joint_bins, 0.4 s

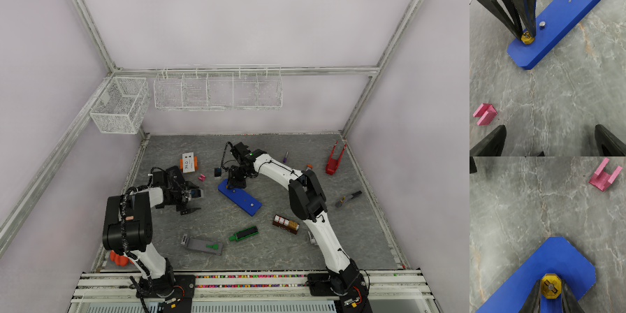R joints 37 141 120 -51 -25 -53, 395 83 35, -2 51 -86, 100 7 2, 21. L joints 8 98 45 -17 48 90, 330 225 39, 33 -70 -64, -93 -12 -34, 89. Camera -118 54 881, 63 0 -78, -1 -100 -1

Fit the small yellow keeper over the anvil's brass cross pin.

128 134 126 125 132 129 0 128 128 128 128 128 128 250
